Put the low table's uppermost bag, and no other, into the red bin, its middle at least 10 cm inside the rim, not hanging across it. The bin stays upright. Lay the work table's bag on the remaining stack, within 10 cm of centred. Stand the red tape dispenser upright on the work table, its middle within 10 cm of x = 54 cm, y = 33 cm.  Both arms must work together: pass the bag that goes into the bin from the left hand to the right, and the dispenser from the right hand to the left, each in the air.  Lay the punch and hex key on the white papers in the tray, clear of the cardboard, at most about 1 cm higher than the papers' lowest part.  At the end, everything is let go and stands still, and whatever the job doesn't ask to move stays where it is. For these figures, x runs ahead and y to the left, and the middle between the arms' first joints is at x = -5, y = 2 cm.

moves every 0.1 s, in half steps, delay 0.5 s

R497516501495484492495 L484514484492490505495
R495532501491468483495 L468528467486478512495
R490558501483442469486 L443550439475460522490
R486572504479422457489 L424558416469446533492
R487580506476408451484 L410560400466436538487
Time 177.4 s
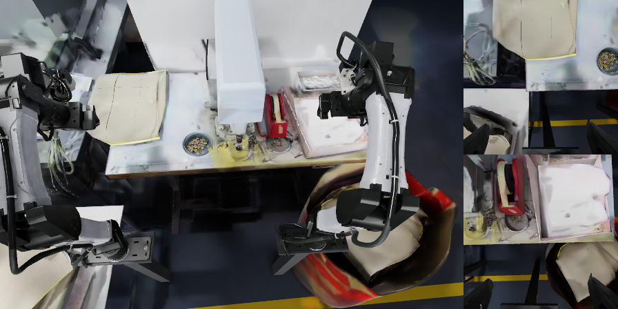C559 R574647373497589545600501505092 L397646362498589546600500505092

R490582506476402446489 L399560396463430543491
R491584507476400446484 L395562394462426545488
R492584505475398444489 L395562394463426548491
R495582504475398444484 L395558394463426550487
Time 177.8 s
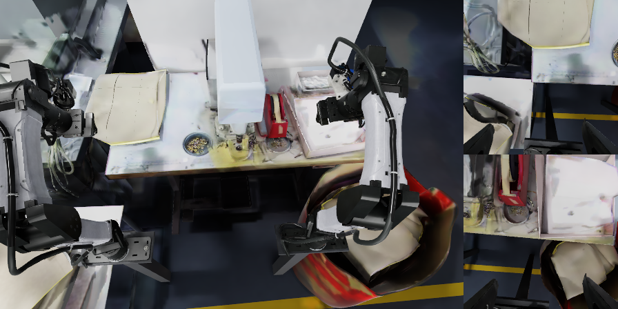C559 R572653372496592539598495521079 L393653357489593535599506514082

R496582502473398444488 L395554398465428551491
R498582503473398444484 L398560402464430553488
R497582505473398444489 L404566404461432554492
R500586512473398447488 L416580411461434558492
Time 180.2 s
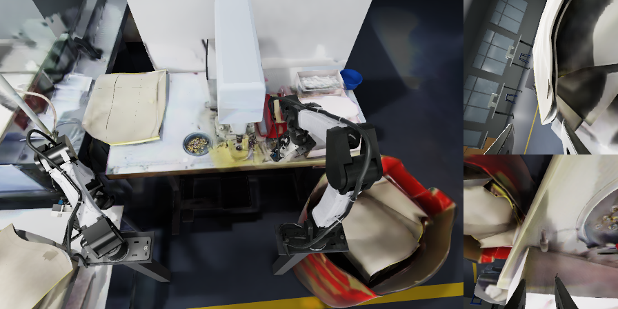C559 R566707380532593516451502587026 L353743304450514414469590532044

hold
hold
hold
R501520505502496497500 L494506483
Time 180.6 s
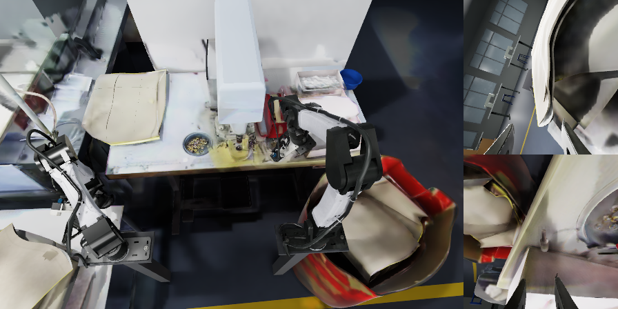C559 R566707380533593516451502587026 L352743305449513415467588534044

R501540510504492493500 L489512463500502500500
R502552504500492493500 L482514448
R502552497495492492500 L481508442492504493500
R502544497496494495500 L477500449492506490500
R502540497 L473496456490508489500
R502524497 L472488465488508488500
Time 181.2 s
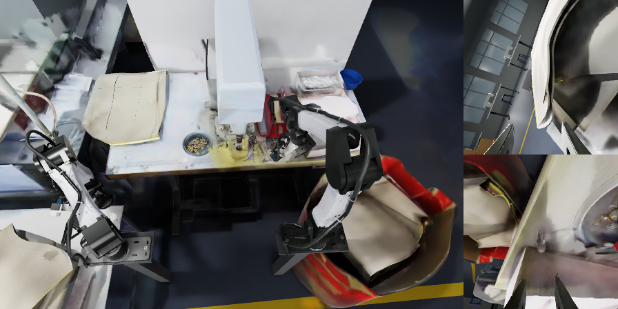C559 R565709382533593519451499587026 L351744304449514415465587535044

R502512497 L469480474488508488500
L474476489490508489500
L484472500488508488500
L490476506492508490500
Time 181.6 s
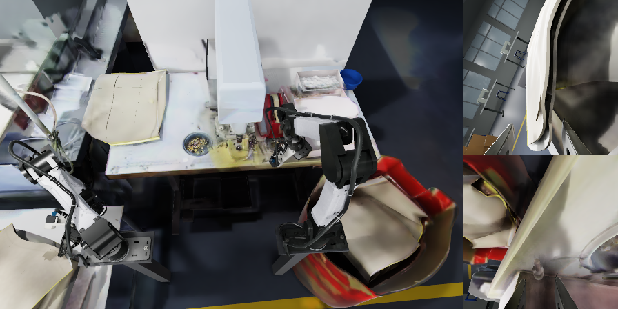C559 R566718382534592520448501585026 L348749294451515414462585537044

L491480507495506497500
L490480508
L490480508
L491484507
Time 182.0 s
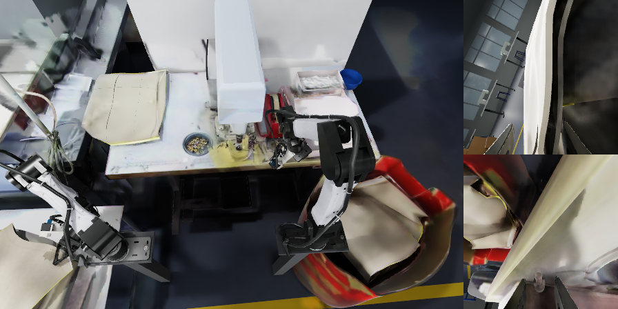C559 R566720382535592520447502585026 L345750288450515415464586536044

L497490505
hold
hold
R499500497500502500475 L500500500500500500460
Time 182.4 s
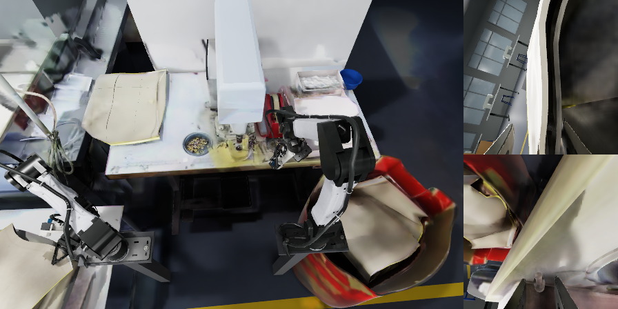C559 R566720382535592520447502585026 L345749289449514415467588534044

R501500498500502500475 L500500500502500501460
R499500497499502502491 L500500500502500501480
R499500497499500502491 L500502500502500501492
R499500497500502500491 L499502502502498501493
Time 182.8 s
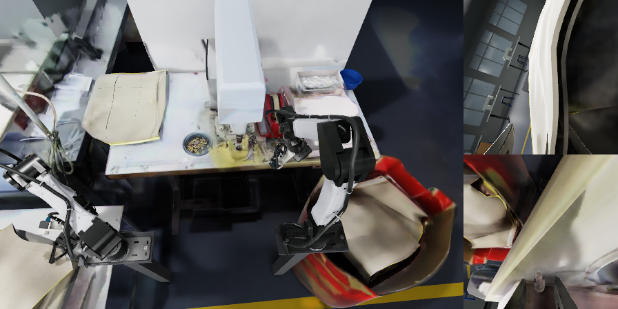C559 R566720382535592520447502585026 L344747289448513416467588534044

L499502502502498501493
hold
L496504502
L498504503
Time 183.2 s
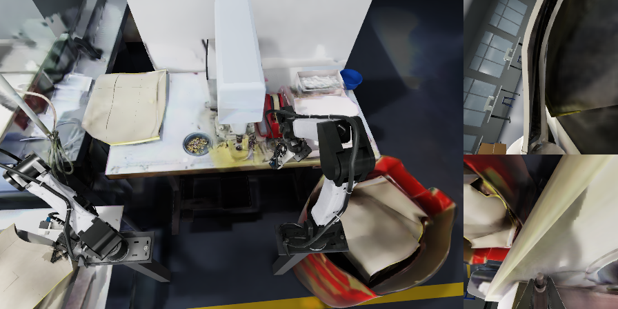C559 R566720382535592520447502585010 L344747289448513416468589534008

L499504502
hold
hold
hold
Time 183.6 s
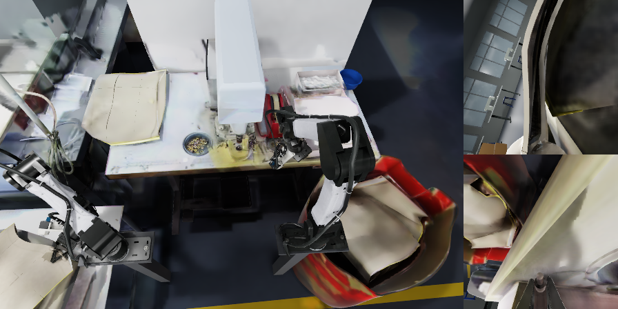C559 R566720382535592520447502585010 L344747289448513416468589533008

R498472499501508503491 L502474504505504496493
R498446496500518504491 L506444506509506493493
R493396500505532508491 L508392510512510484493
R485352521519544511491 L509360517512514479493
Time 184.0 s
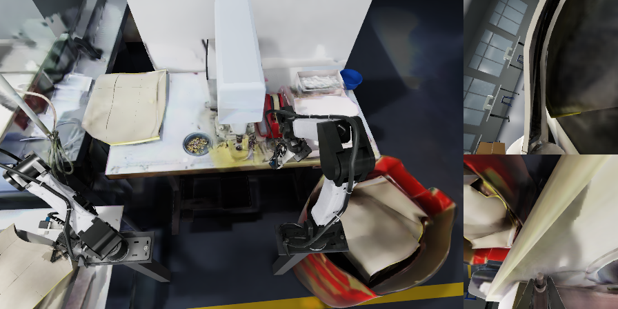C559 R566720382535591520448502585010 L344747289448513415467588534008

R486326536529558515491 L508344521514520476493
R488326540532570517491 L510344522514522476493
R512382565530586520491 L516346516509524473493
R533436589527598521491 L515350518510524476493
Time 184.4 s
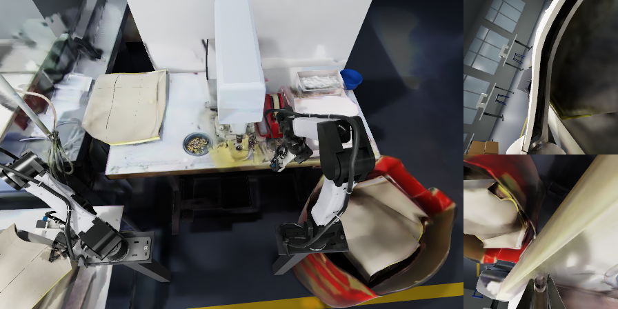C559 R567718376538592510452510587010 L344742289448518416465585540008

R554488602518608520491 L511354532514522473493
R558508599513610522491 L501354549521522473493
R554506604520610521491 L485356580530520473493
R555502607523610520491 L484362590533520468493
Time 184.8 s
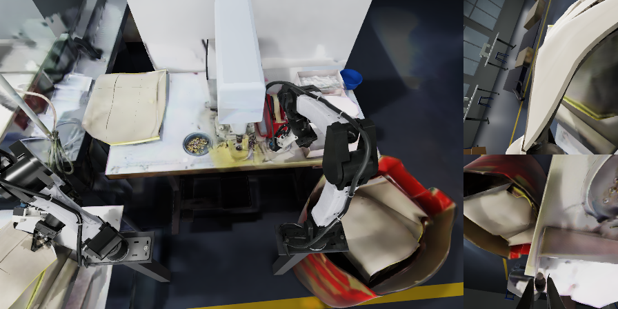C559 R566693378538593503477506597010 L345715294444533424473579555008

R553520603527606521491 L483372604536518463493
R551542602532604521491 L486380610536518459493
R531576565515576518491 L506406615554512464493
R514600536501550514491 L527426619571506470493
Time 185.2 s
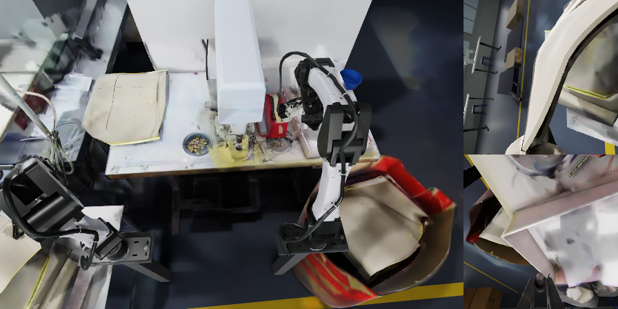C559 R576691393530595489530501595010 L348689298444550433492577564008

R500596519498526511491 L569470604581490469493
R496584514502514508491 L596506589584474468493
R498560503503508506491 L629548565573458455493
R497546501501504505491 L651562547563448449493
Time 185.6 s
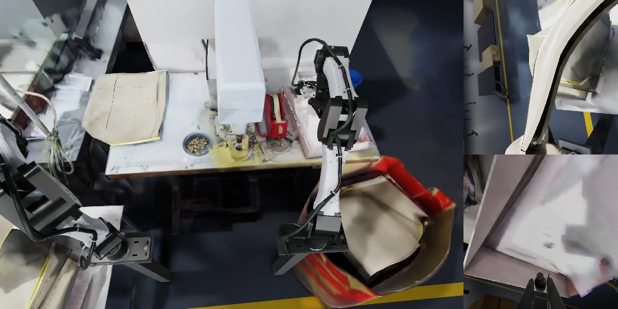C559 R586697409517598487574497568010 L346664313452571449510562578008

R499520502502504504491 L666572533547444440493
R501504505504502505491 L671574529537446434493
R501502505504502505515 L674566524523450430493
R501502505504502505515 L678556522512456428493
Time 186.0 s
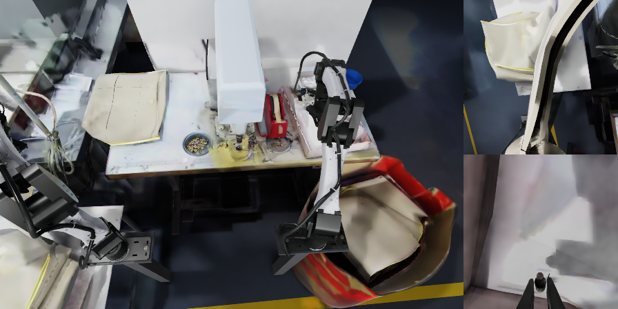C559 R587714412511598483583500556010 L355658328466592479512526596008

R500500507504502505511 L678546517502466427493
R501496510505502503500 L681538512492472423493
R498468508510502506500 L667530508489476428493
R496442507514504508500 L652522506489480433493
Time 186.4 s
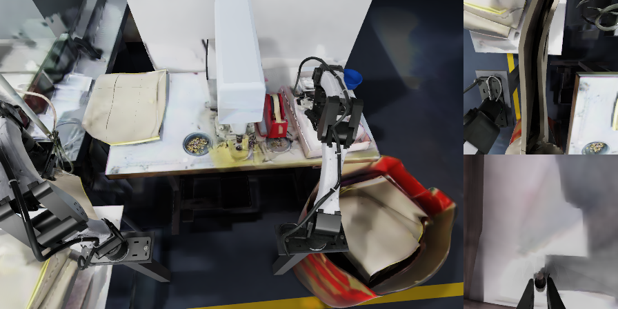C559 R587718411511598482583501555011 L380669332497600498490502600008

R495392501521504515500 L620514506492482447493
R495346497530506516500 L595508505495484457493
R481328465539500521508 L561504503496488472493
R465336437541494524508 L538500499495492481493
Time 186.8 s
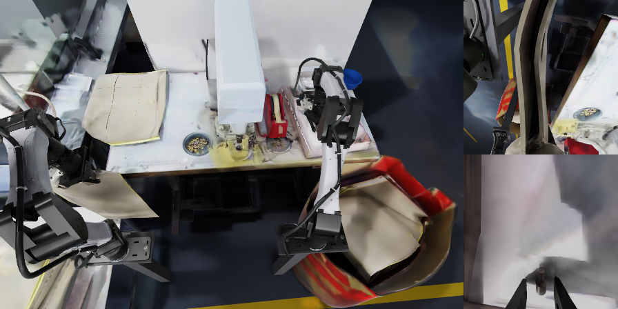C559 R587719411511598481583501555024 L406676333531595499478508597008

R444374402539484528514 L522502499496496486493
R434406387537478529511 L515504498499498490493
R429428372534474529515 L514504496499500490493
R426432373534472529510 L514504496500502493493
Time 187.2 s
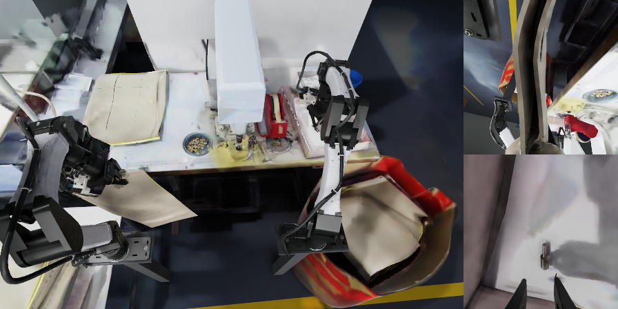C559 R585708410503599489585503553026 L423679334552586498474517595008

R417438377534468532514 L510502499500502493493
R409442383533466534509 L507502500
R393456395531462537511
R379466403529458541507
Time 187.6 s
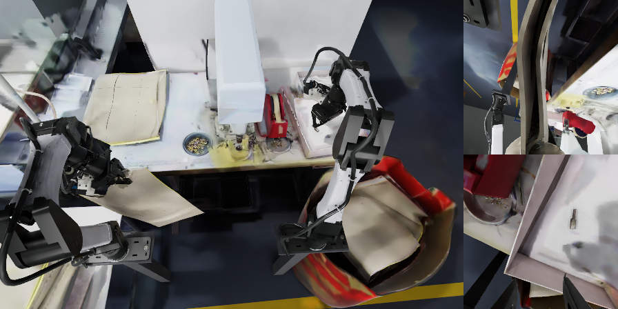C559 R577689394490599509582503557044 L425679334555584499472520594008

R361482418525452545506
R350492428519448546500
R343506440511448548500
R343512444505448550500
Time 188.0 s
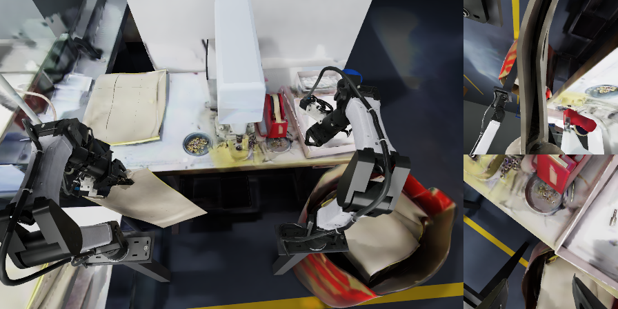C559 R565681372473594522573505568062 L427679334557582498473521594008

R343516447499450548500
R344518445495452548500
R347520444491454546500
R351528442483454544500
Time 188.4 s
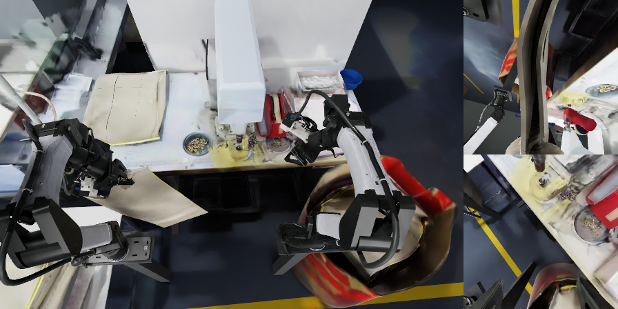C559 R544680359449583523553509585069 L427679334558582498473521594008

R355530439481454540500
R360532438480452537500
R372534438481462528500
R381536441481470521500
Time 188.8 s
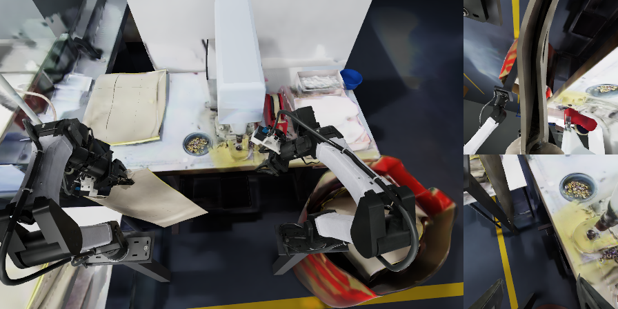C559 R518685354426567510522510597069 L427679334558582498473521594008

R396540448481484509500
R410544456481494500500
R432536469485500494500
R446530485489506491500
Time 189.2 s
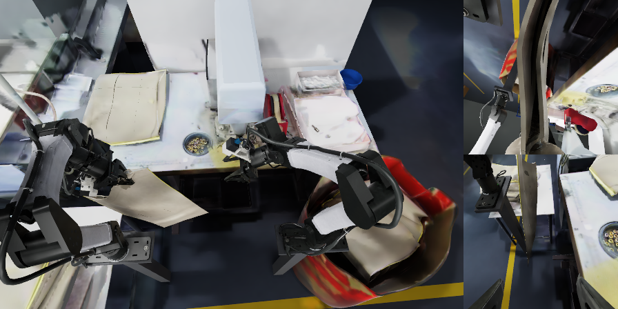C559 R492690348413548488492510599069 L427679334558582498473521594008

R466510503496508495500
R477496512498508499500
R484488516502506501500
R485488514
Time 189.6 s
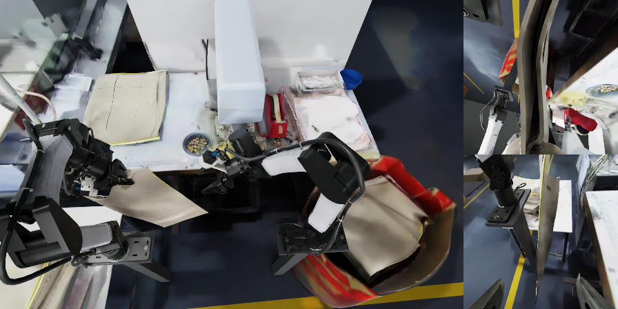C559 R474697339412539474477513597069 L427679334558582498473521594008

R486488512
R486488512
R488490509
R492494505
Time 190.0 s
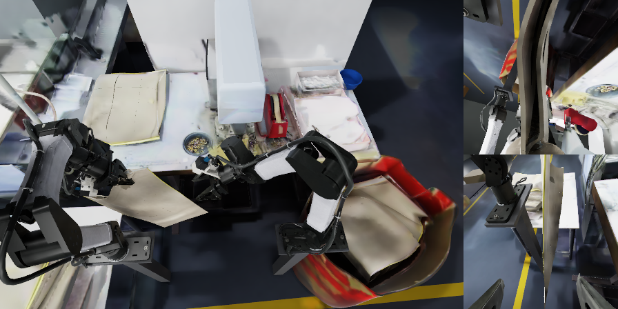C559 R470701337413541473479519596069 L427679334558582498473521594008

R496498502
hold
hold
hold
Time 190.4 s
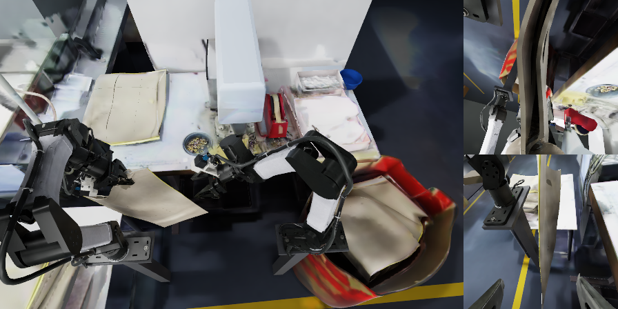C559 R469700338412540475480518596069 L427679334558582498473521594008

R482508492
R465516484
R451524480
R447526483
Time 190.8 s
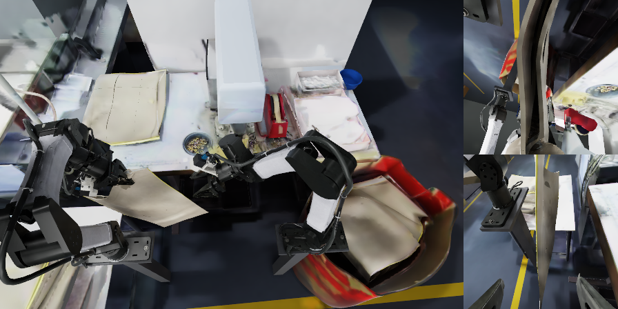C559 R468700339412540475481517597069 L427679334558582498473521594008

R447526487498506496500
R450524491498506496500
R456520495499506497500
R463518499
R478510501
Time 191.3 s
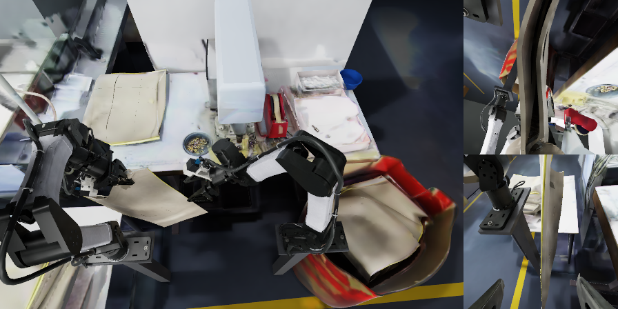C559 R462702335412540474479516596069 L427679334558582498473521594008

R491504504
R499500506500504500460
R500498504499502502460
R500498504499502502460
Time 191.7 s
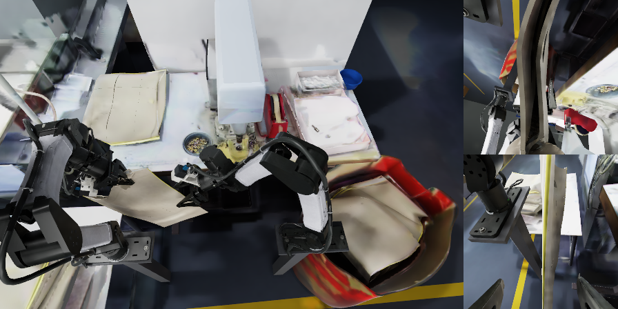C559 R454706333413541474479517596069 L427679334558582498473521594008

R501500503500500500471
R502502501500500500484
R502500501500500500493
R502502501500500500493
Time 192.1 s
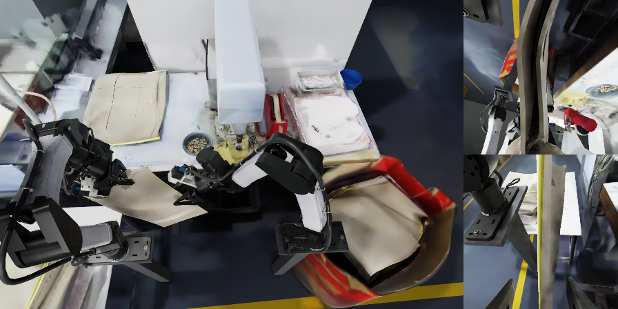C559 R452707333413542475481518597039 L427679334558582498473521594008

R502500501500500500493
hold
hold
hold
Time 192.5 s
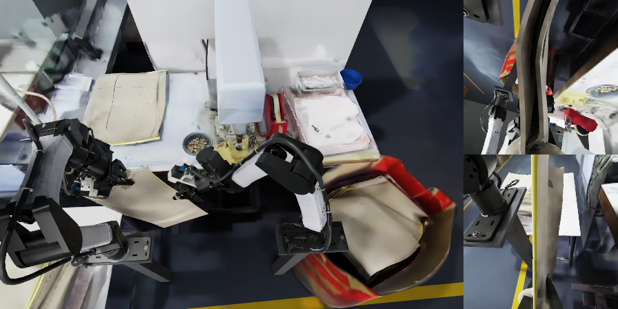C559 R452707333412541476482518597008 L427679334558582498474521594008

hold
L500500500500500500539
L500500500500500500539
L500500500500500500524
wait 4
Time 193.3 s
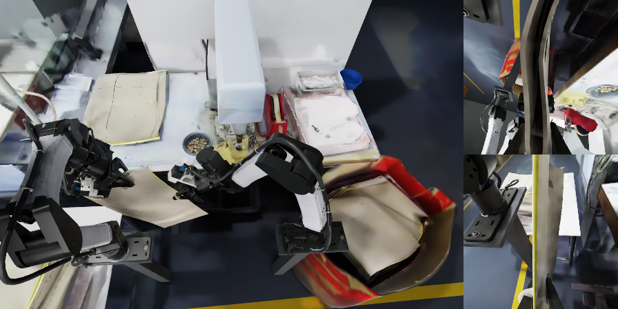C559 R452707333412542476482518597008 L427679334558582498474521594033

hold
L481474500511500504500
L464450502521500508500
R530496504502498497493 L440430515542516527500
R560492508505498491493 L421422528561536546500
R607480515512498488493 L422446533552558554500
R630454524521496492493 L431474531534572557500
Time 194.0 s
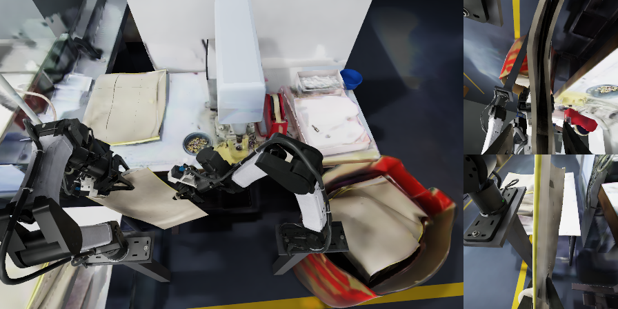C559 R452707333412542476482518597008 L427679334558582498474521594045

R641444528526492495493 L436496534516580556500
R644448527531488495493 L436504537509584556500
R646456524532484493493 L434500537507586555500
R646460521532482493493 L433498539507588555500
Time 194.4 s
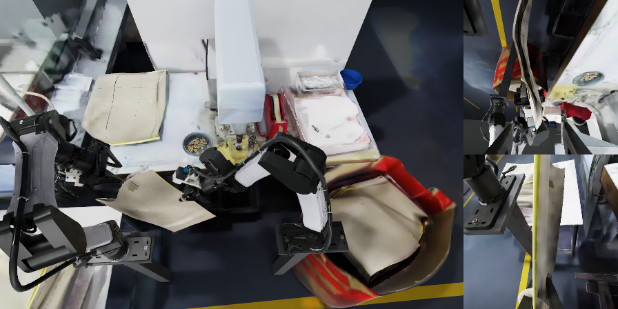C559 R459711333416549475485523596008 L419670338548587511480498598045

R643458522534482494493 L431496543515590558500
R642458523536482494493 L430496544525592559500
R638452526536482491493 L433494546532594561500
R637448532538484487493 L441496542532594561500
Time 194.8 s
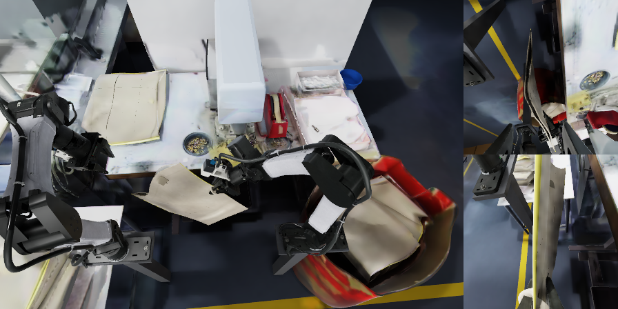C559 R485706338424561480491521597008 L411669344530595505520489597045

R640450530537488477493 L453506533523594563500
R649456523533492471493 L463516531521592563500
R654460514526496460493 L472526535517592566500
R659462506520500454493 L480532534516590567500
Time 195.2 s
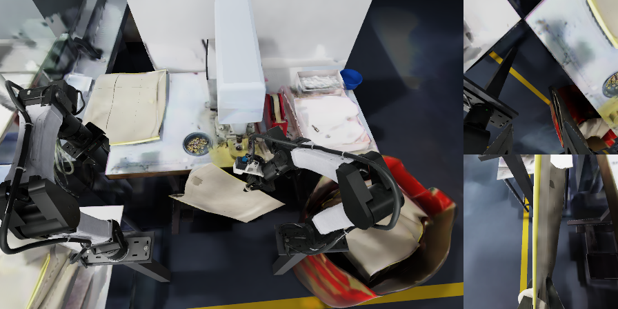C559 R514703339433572480494521597009 L403671352507599508562490578045

R665462496513504447493 L484534535514590571500
R669462489508508444493 L487534534512588570500
R673462482502510441493 L489536535511588572500
R675460476497512438493 L491536539511588572500
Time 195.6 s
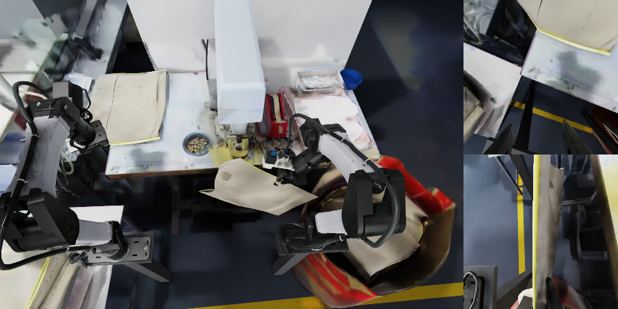C559 R538695341442581487500516599009 L397674362487594530592500540045

R675458471493514438493 L496538537511590572500
R675458467487516439493 L498540538511590572500
R676462462482524443493 L503544539510590569500
R676466462482532448493 L506548541510590569500
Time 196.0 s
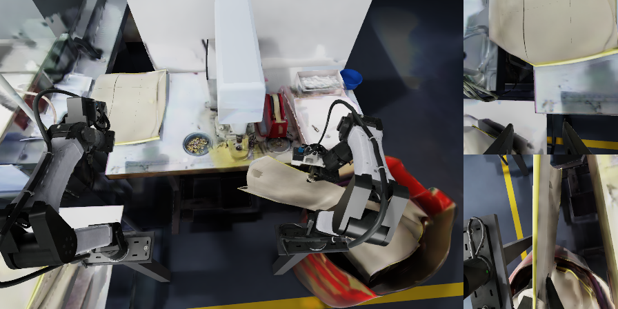C559 R564689340462592494515512598009 L396681371477582553596528499045

R678476466485548454493 L512574535502586567500
R679482469486562461493 L516596528497580563500
R668496472490582473493 L514606515492564556500
R657508474496598484493 L512608507490548548500
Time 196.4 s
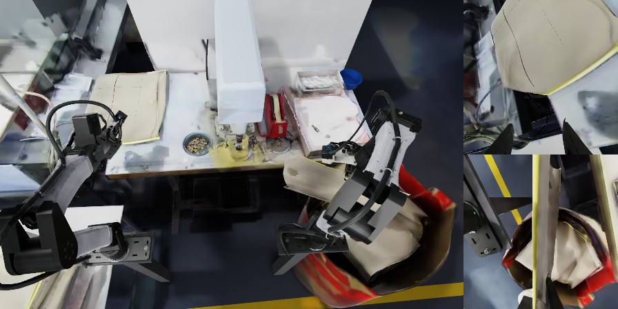C559 R591682338490599497532506594009 L394687380478564574572561468045

R638518479504608493493 L509590501492534537500
R624524487511614497493 L504574498493524528500
R615528494514618499493 L500542496494516518500
R611528501518620501493 L499520495497510510500
